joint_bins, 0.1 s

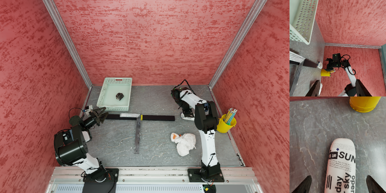R joints 15 131 105 -78 38 114, 404 -302 77, -2 -65 -76, -100 5 -2, 85. L joints 29 93 24 69 75 -90, 336 306 188, 70 -72 0, 1 1 100, 54. Camera -118 47 899, 63 0 -78, 0 -100 0

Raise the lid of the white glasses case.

127 129 125 132 129 127 231 128 128 128 128 128 128 149
